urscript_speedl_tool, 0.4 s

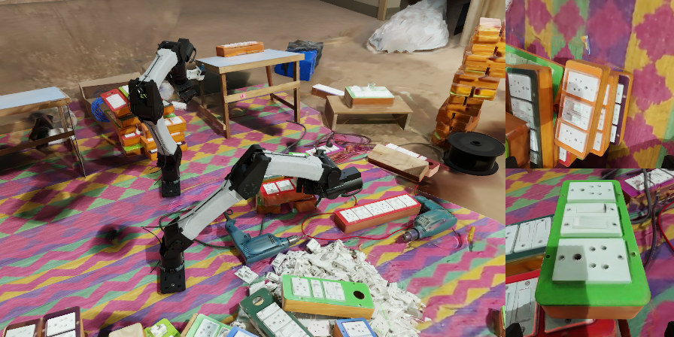R 204 772 1136, -18 42 89, 98 14 13, 95. L -294 611 1537, -10 86 50, 58 46 -67, 95. Camera 906, 0 54 84, 100 0 0

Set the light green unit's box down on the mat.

speedl(in_tool([0.035, -0.009, 0.096, -0.01, 0.04, -0.02]), a=5) # right
rq_move(0) # right
speedl(in_tool([0.000, 0.000, 0.000, 0.00, 0.00, 0.00]), a=5) # left
rq_move(0) # left
